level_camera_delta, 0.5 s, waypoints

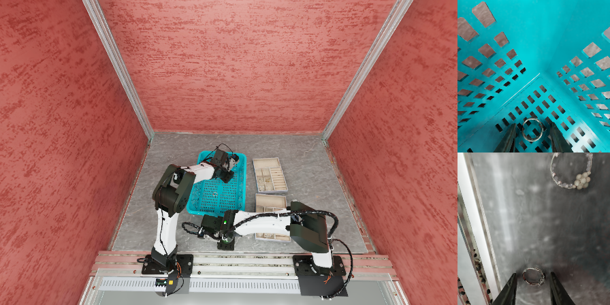R -14 864 208, -10 100 1, 5 0 100, 36. L 8 862 550, 41 82 39, 69 0 -72, 37. Camera 880, 0 77 63, 100 0 0

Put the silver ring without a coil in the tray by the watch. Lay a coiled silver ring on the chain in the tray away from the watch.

R506520498499499494488 L499520497495500502488
